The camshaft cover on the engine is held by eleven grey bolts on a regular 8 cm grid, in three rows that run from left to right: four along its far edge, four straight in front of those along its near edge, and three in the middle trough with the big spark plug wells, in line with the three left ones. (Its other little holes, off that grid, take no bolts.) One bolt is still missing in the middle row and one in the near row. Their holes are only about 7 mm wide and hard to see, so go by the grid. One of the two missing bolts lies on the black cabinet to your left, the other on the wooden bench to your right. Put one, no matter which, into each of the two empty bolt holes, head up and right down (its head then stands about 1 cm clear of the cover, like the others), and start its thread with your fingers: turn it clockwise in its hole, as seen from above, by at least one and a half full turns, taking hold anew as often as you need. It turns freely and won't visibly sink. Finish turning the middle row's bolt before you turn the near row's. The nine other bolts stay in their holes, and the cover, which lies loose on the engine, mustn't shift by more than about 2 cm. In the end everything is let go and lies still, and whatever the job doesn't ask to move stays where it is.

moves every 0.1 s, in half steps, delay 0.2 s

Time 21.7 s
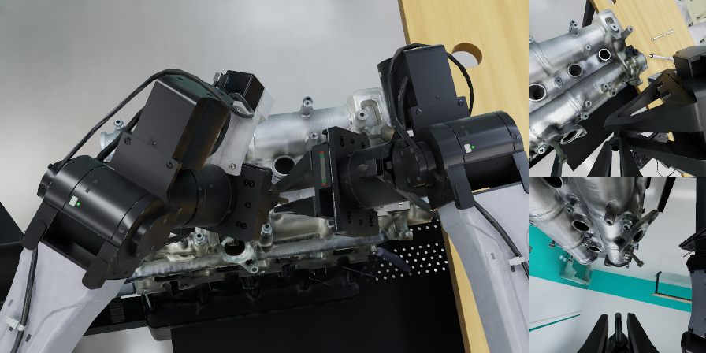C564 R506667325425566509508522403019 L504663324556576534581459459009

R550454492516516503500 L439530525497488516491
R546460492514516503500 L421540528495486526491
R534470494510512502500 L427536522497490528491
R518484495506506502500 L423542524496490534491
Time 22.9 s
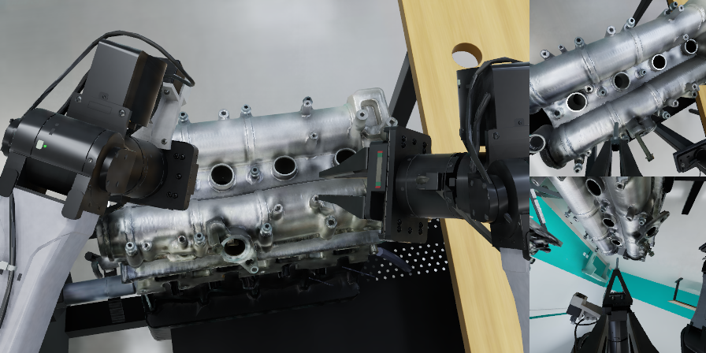C564 R517657324426561527494535406019 L478676335526591534595483475009

L437536515484500531491
L448534509483500525491
L458532506485498521491
L464532504485498517491
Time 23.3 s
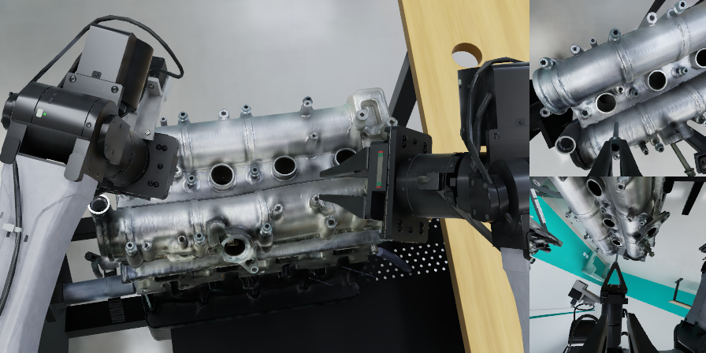C564 R517657325426561527495535407019 L469682339514595528597492477009

L468530504487498515491
L470530501485498515491
L470532501485498515491
L472534501485498515491
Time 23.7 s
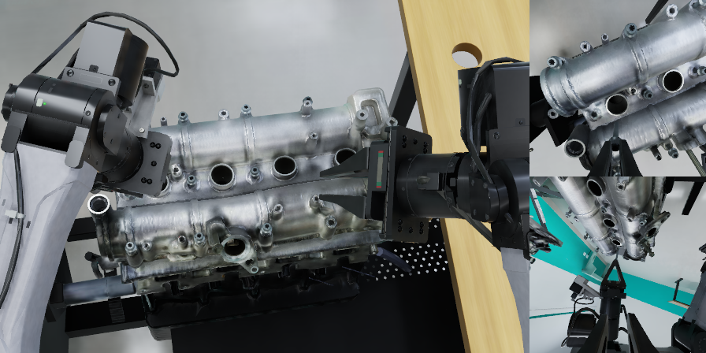C564 R517657325426561527495535407019 L467685340511596525597495478009

L470534499485498513491
L472528497487498513491
L476528497487498513491
L480528495487498513491
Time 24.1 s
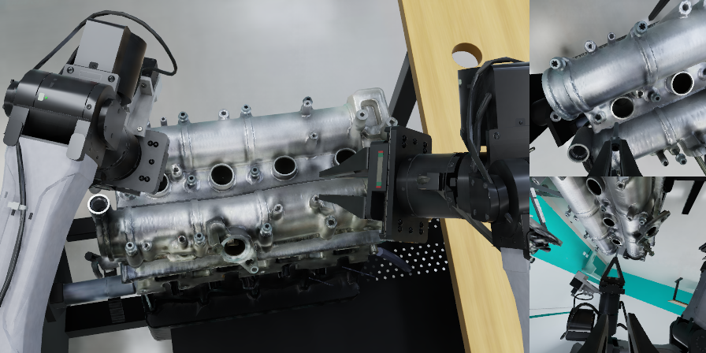C564 R517657324426561527495535407019 L465686341509597524598496479009

L480528495487498511491
L482526495487500511491
L482526495487500511491
L484522495487500511491
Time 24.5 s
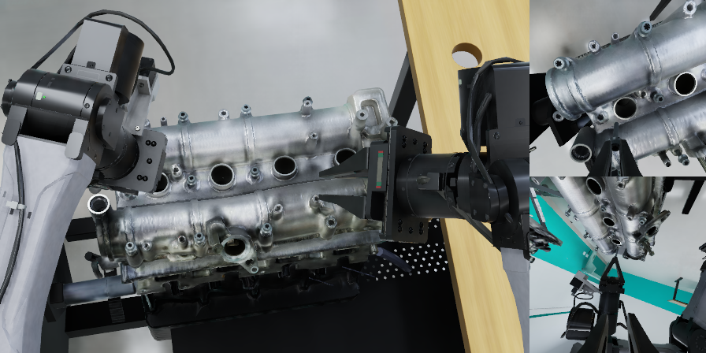C564 R517657324426561527495535407019 L465687341509597524598496479009

L488512495492500506491
L492500494
L496492498
L500492498
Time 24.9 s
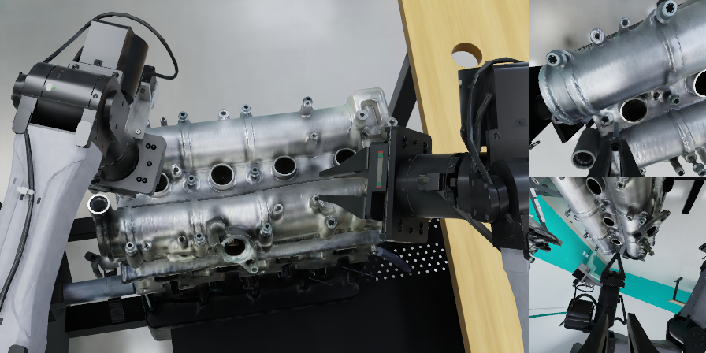C564 R517657324426561527495535407019 L463691340504598517598499479009

L502492500
L502492500
L502492502
L502492502
